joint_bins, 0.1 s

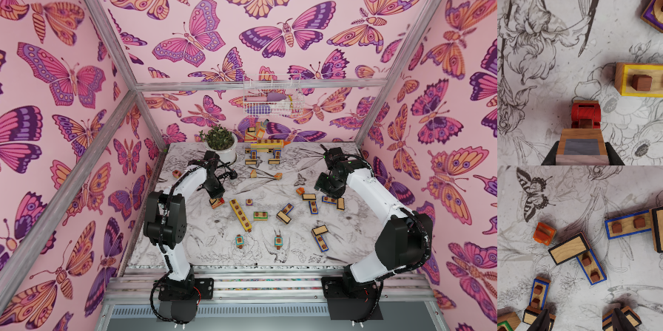R joints 10 90 77 -61 0 40, 333 -245 147, 25 5 -97, -48 -86 -16, 48. L joints -13 106 81 -55 6 47, 370 205 81, 14 -15 -98, -86 -51 -4, 31. Camera -121 59 908, 62 1 -79, -1 -100 -2

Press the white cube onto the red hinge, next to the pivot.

128 128 128 128 128 128 138 128 128 128 129 128 128 0
